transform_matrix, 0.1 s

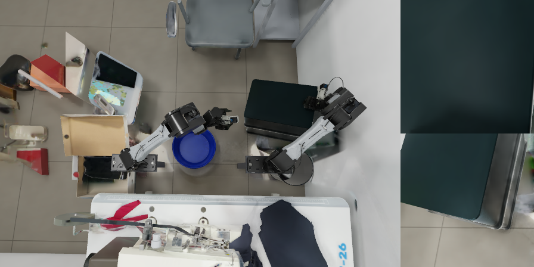R -257 156 572, -28 78 -56, 94 11 -31, 69. L -360 638 513, -31 -2 -95, 22 97 -9, 77. Camera 18 -6 1705, -16 0 -99, -2 100 0
right matrix: 0.179 0.945 -0.275 -0.257 0.612 0.112 0.783 0.156 0.770 -0.309 -0.558 0.572; gripper: 0.069
left matrix: -0.925 0.216 -0.312 -0.360 0.235 0.972 -0.023 0.638 0.298 -0.094 -0.950 0.513; gripper: 0.077

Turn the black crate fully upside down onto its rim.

right matrix: 0.179 0.945 -0.275 -0.257 0.612 0.112 0.783 0.156 0.770 -0.308 -0.558 0.572; gripper: 0.070
left matrix: -0.924 0.168 -0.343 -0.359 0.217 0.970 -0.109 0.621 0.315 -0.175 -0.933 0.497; gripper: 0.076
